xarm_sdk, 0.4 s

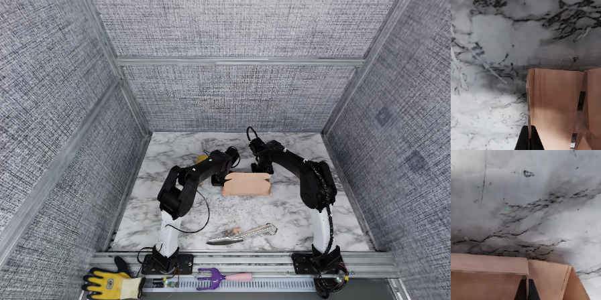R 383 -104 45, 6 2 -100, 7 -100 -1, 2. L 344 87 36, 10 1 -99, -1 -100 -1, 2. Camera -124 72 881, 64 0 -77, 0 -100 0
right.set_servo_cartesian([382.7, -104.4, 45.5, -179.1, -3.8, 4.2])
right.set_gripper_position(16)
left.set_servo_cartesian([344.3, 87.3, 35.9, -179.3, -5.7, -0.5])
left.set_gripper_position(15)

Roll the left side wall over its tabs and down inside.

right.set_servo_cartesian([387.9, -101.8, 34.1, -179.9, -14.0, 3.2])
right.set_gripper_position(126)
left.set_servo_cartesian([350.1, 91.1, 36.6, -179.3, -6.9, 1.7])
left.set_gripper_position(0)
